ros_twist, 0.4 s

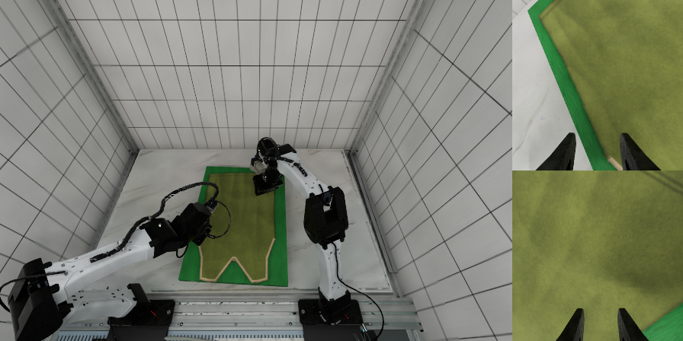R 396 -84 131, 3 31 -95, 49 -83 -26, 31. L 254 129 149, 62 -8 -78, -50 -80 -32, 42. Camera -108 -66 886, 63 0 -78, 0 -100 0

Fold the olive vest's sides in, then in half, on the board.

right_twist: {linear: {x: -0.065, y: -0.003, z: -0.011}, angular: {x: 0.21, y: 0.28, z: -0.49}}
right_gripper: {position: 0.031}
left_twist: {linear: {x: 0.094, y: 0.015, z: -0.026}, angular: {x: -0.30, y: 0.13, z: 0.59}}
left_gripper: {position: 0.037}
